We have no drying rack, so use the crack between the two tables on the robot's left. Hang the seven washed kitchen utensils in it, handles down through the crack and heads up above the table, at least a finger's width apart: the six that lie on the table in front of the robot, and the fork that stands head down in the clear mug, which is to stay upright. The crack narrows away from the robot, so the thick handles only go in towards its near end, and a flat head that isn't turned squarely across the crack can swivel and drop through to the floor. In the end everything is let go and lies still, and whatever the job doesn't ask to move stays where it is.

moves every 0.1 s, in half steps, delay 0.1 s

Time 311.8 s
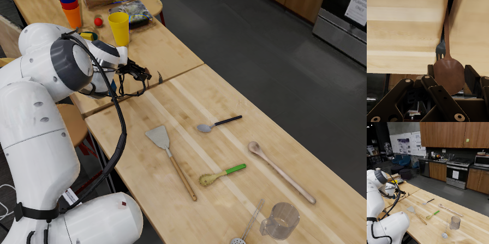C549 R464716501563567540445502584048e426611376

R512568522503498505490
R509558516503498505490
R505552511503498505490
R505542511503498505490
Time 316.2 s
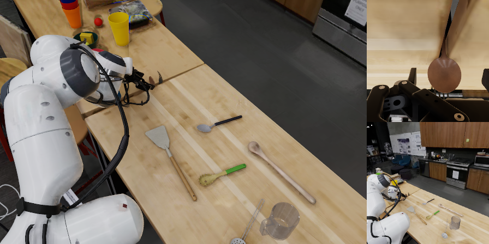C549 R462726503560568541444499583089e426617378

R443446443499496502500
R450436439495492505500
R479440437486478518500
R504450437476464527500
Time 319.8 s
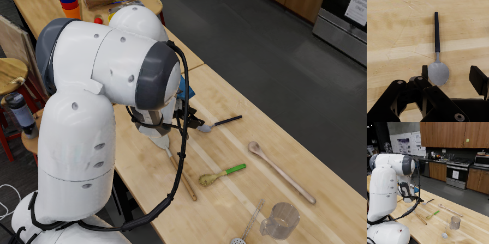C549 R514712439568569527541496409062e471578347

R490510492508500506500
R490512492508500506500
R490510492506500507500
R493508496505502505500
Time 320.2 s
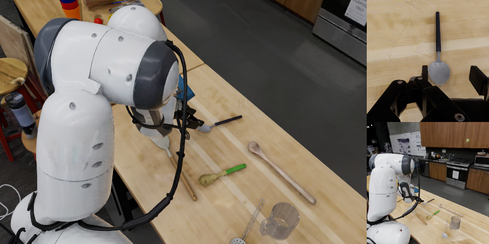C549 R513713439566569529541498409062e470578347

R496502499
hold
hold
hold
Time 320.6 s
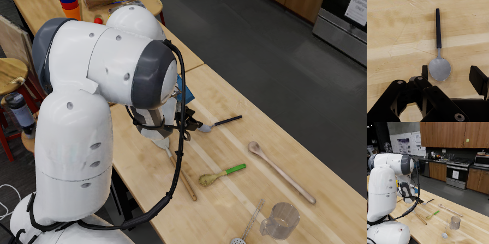C549 R512713439566569529540500409062e470578347

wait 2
R504508501
R507514502
R519536509
R529560515
R535582524
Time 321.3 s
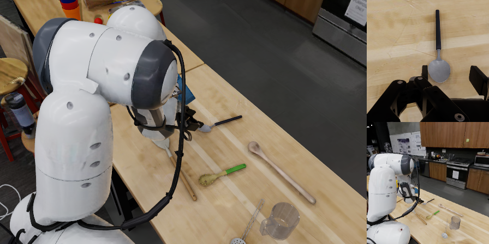C549 R514714438566569530541500409062e471580349

R542596532
R536590534499504502500
R532578533
R522556529
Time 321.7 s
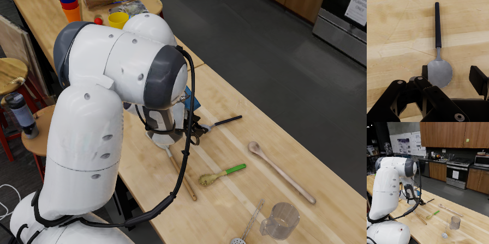C549 R518724440566569529540500408062e475585354

R517538526
R513526519
R510518516
R509516512
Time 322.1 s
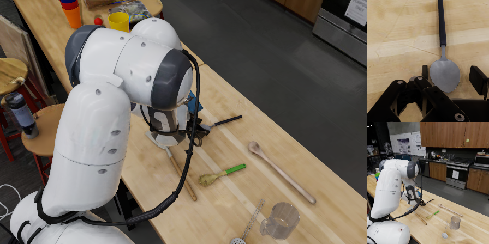C549 R519728442566570529540500408062e476588357

R507514511
R507514511
R507514511
R506514509
R506512507
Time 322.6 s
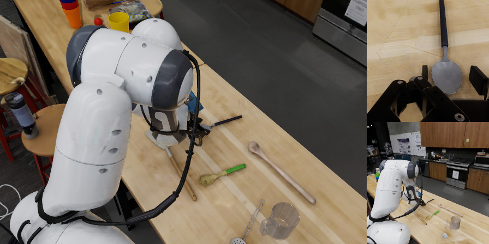C549 R520728443566570529540500408062e477589358

R505508503
hold
hold
R498494501
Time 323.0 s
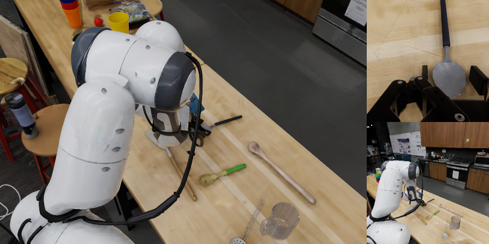C549 R521730443566570528539500408062e478590359

R498494501
R498496499
R499496498
R499496496
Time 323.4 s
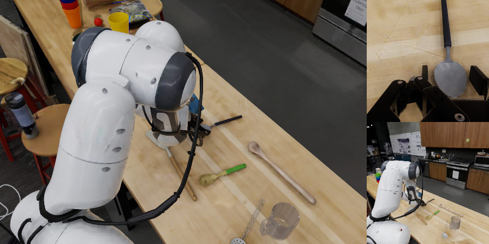C549 R521730443566570528539500408062e478590359

R501496496
R499496496
R499496496
R499496496
R499496496
R499496496500500500460
R499496496500500500460
R499498496500500500460
R499498496500500500460
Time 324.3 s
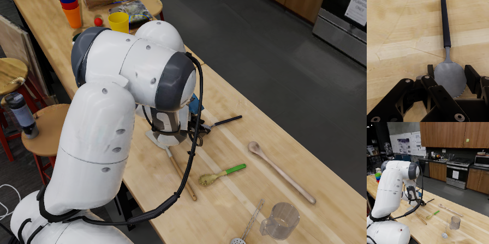C549 R520729443566569528539500408043e478590359

R499500498500500500460
R500500500500500500460
R500500500500500500460
hold
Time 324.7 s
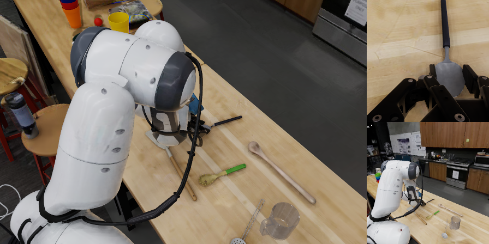C549 R520729443566569528539500408043e477590358

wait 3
R501494502
R501488502
R499462502
R496438501500502500490
R481404505498518501490
R465378509496530501490
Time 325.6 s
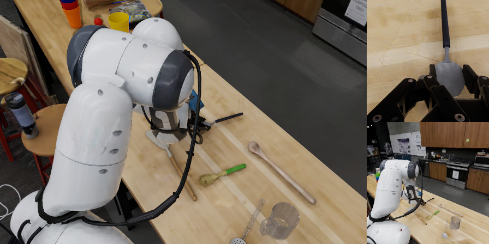C549 R521723444567569528537502407043e475586356

R441356520496554501490
R420348526496570499490
R402356537494584502490
R394372545495590503490
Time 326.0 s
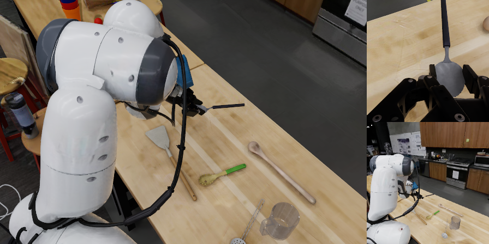C549 R512700446573568504503503400043e467581353

R394406553495594512490
R400438558497596519490
R406478565507596533490
R409506570515596541490
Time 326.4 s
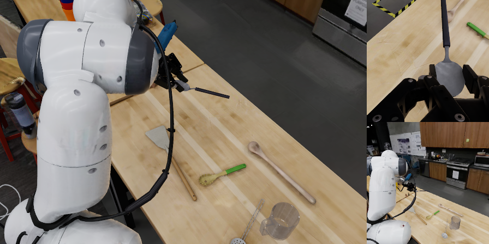C549 R497681450564572473458503409043e462584358

R411524571527592547490
R411526569534590549490
R408526568543588546490
R409520564547588543490
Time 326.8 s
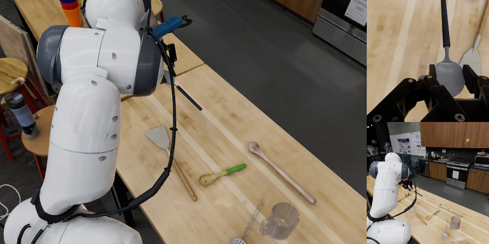C549 R484682458532588464422503438043e464591365

R408516566555586535490
R409514564558586530490
R409510553561586521490
R409508541562586514490
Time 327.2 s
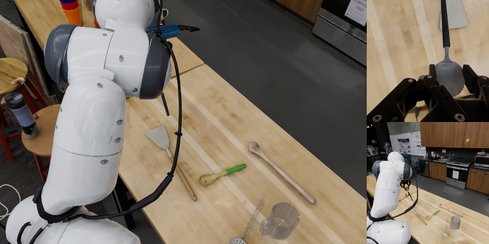C549 R472684469505599485403502477043e466589362

R413510530562584506490
R415510523560584500490
R420510517557582495490
R428510517553578488490
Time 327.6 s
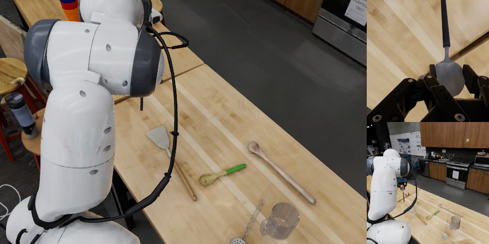C549 R459685476504599515402501520043e462582355

R437506519549572483490
R440502524547568481490
R443496528546566477490
R445492533543566474490
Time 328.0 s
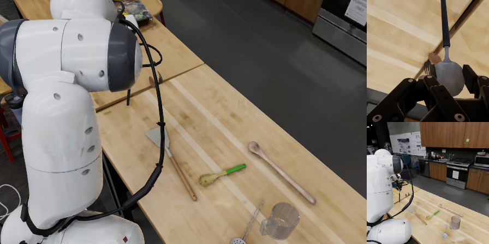C549 R450686479523592533416502554043e453579353

R446494537540566471490
R449500541537566467490
R460516544528550472490
R473532545519536478490
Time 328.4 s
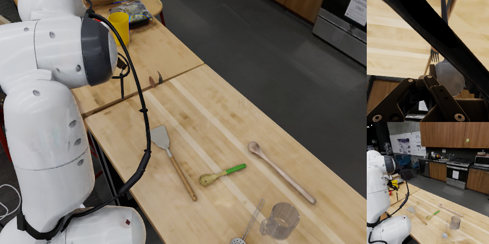C549 R441684480547580538437500578043e443580354

R490538540511522487490
R505536536506512490490
R508522531502506493490
R507512525502502493490
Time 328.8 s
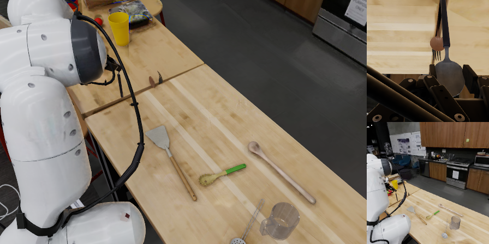C549 R440689483553577536444499583043e439584359

R501506520500502494490
R498506517500500494490
R496508516
R496508516
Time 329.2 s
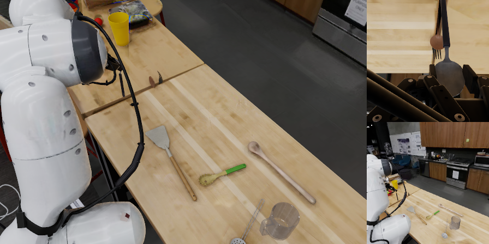C549 R440689484553576537444499583043e438585360

R497508513
R497508511
R500504508
R501502504
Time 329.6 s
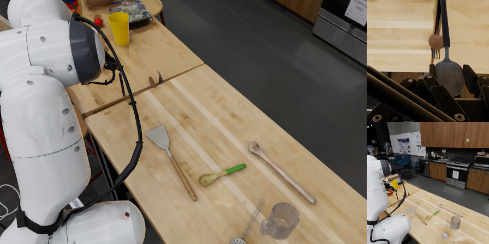C549 R439690485555575537444500583043e437587361

hold
R501496498
R501496498
R501498496
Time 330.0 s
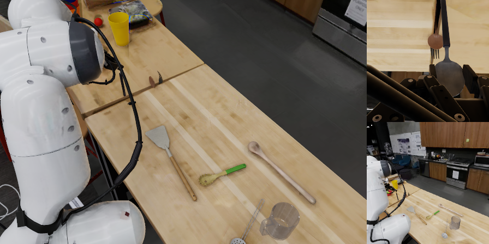C549 R440690486555575537444500583043e437587361

R501498496
R501498496
R501498496
R501498496
R501498496
R501500496
hold
R499506498
R499512498
R500520500
R498526501
R499530502
R498536507
R499542511
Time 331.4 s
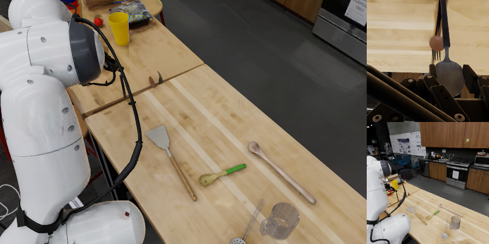C549 R440692485556575536444502583043e437588362

R500546515
R504556522
R509568527
R518580535
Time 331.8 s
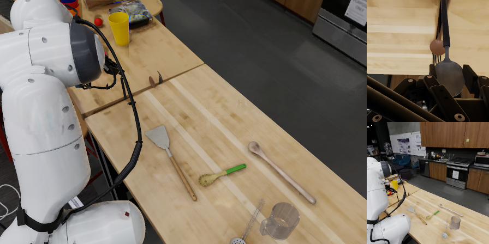C549 R440697485556575536445502583043e436590364

R523586541
R529590546
R534594549
R534594551
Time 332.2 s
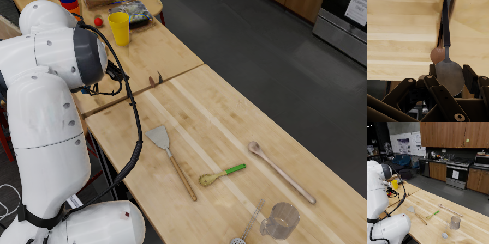C549 R444707488556575535445502583043e436596369

R537594552
R531588547
R528584542
R519574532505500505490
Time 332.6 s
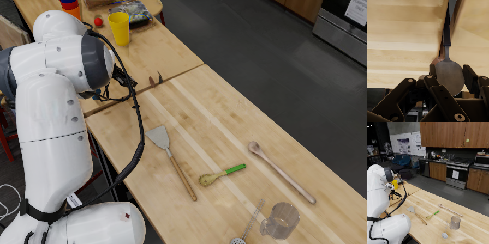C549 R450718492556575535445503583043e437603374

R512566522505500505490
R506556515
R503550512
R503540510
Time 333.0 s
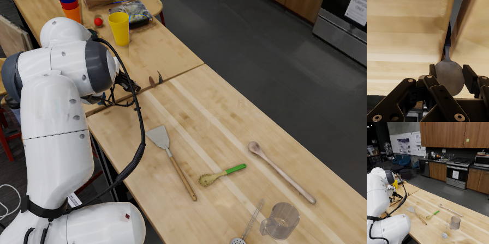C549 R452724493556575535445502584043e437607376

R503534510
R503528510
R503524510
R503524510
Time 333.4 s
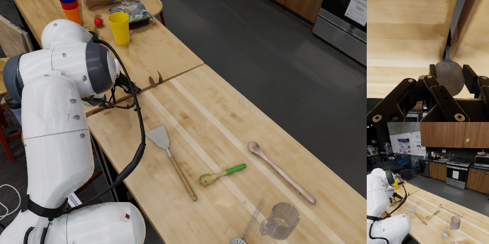C549 R452726493556575536445501584043e437609377

R503522510
R503520510
R500514508
R499510504
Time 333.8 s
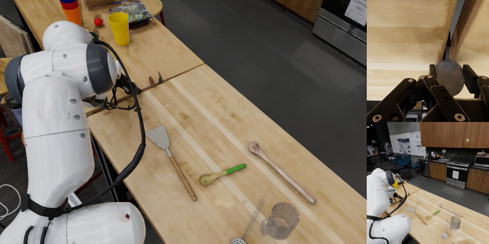C549 R452728494556575537445500583043e437610378

R498508501
R498508501
R498508501
R498508501
R498508501
R498508499
R498508499
R498508499
R498508499
R498508499
R498508499498498501540
R498508499498498501540
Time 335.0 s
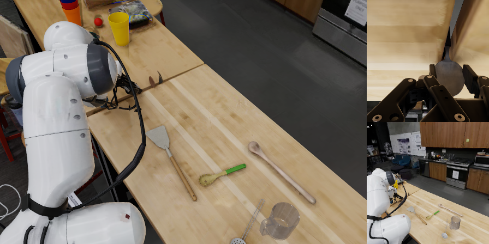C549 R452728494555575537445500583043e437610378

R498508499498498501540
R496500501498500501536
R495488505500500500527
R495480505500500500517
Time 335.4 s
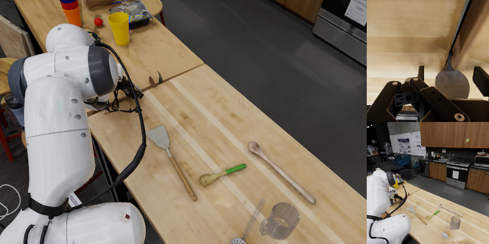C549 R452731494555575536445500583080e437612379

R496484501500500500507
R499488496
R500492492
R502494491
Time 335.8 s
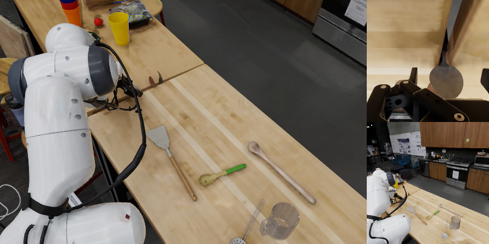C549 R452729495554575537444499583087e437612379

R502494491
R504496491
R503498489
R503498489
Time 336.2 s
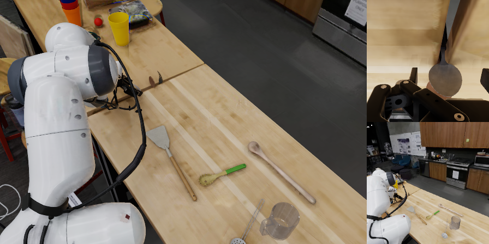C549 R452729495554575537444499583087e437611378

R502500491
R501500496
R497498495
R493498496
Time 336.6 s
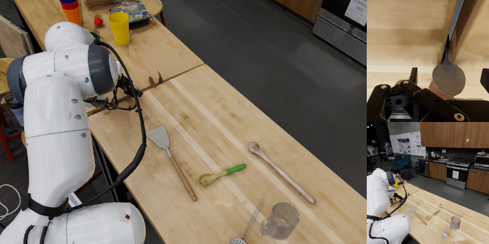C549 R452728494555575537444500583087e437610378

R478490487
R465482478
R450468468
R439456458
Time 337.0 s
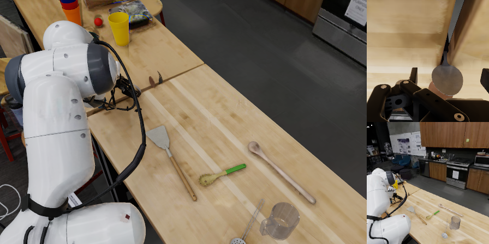C549 R448727492554576536444501583087e436608377

R440438460499508504500
R446424463496516509500
R466418482487532528500
R485418500480544543500
